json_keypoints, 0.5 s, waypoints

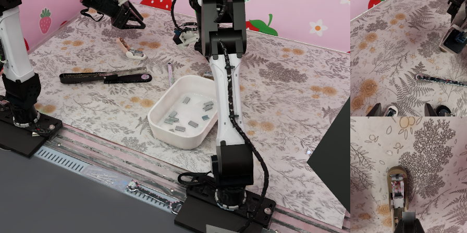R 429 -77 73, 16 -11 -98, 98 9 15, 11. L 408 166 156, 49 -65 -58, -79 -62 2, 47. Camera -535 -444 795, 65 34 -69, 45 -89 -2
{"right": {"points": [409.7, -63.7, 190.4, 413.6, -78.0, 70.3, 444.5, -75.1, 75.0]}, "left": {"points": [348.3, 243.8, 226.3, 381.4, 145.7, 157.0, 433.7, 186.8, 155.8]}}

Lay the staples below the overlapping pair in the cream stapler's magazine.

{"right": {"points": [409.5, -64.2, 173.2, 411.7, -77.7, 53.2, 439.6, -74.6, 56.7]}, "left": {"points": [348.4, 243.9, 226.3, 381.3, 145.7, 157.0, 433.8, 186.9, 155.8]}}
